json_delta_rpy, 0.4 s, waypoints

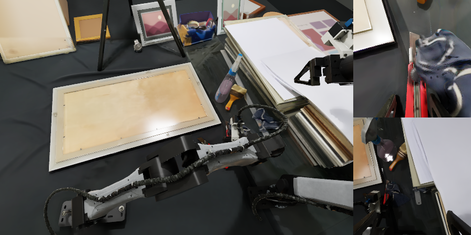R 279 -350 312, 44 2 -90, 1 -100 -2, 93. L 216 -196 15, 57 -8 -82, -6 -100 5, 46. Camera -2 71 635, 48 -8 -88, -7 -100 5

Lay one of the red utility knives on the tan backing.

{"left": {"position": {"x": -0.6, "y": 1.3, "z": -2.1}, "rotation": {"roll": 0.1, "pitch": 0.5, "yaw": 0.0}, "grip": 0.02}}
